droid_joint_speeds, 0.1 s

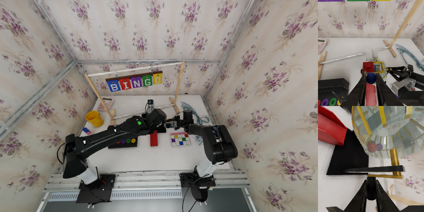R joints 7 100 42 16 -41 -87, 382 -148 81, 49 72 -50, 68 5 73, 18. L joints -60 102 92 -38 -45 -41, 334 -26 250, 85 -3 -53, -2 -100 3, 21. Camera -56 -60 791, 64 -2 -77, -2 -100 1

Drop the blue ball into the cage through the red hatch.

[-0.02, 0.01, 0.01, 0.10, -0.06, -0.03, 0.86, 0.04, 0.21, 0.07, 0.23, -0.02, 0.11, 0.82]
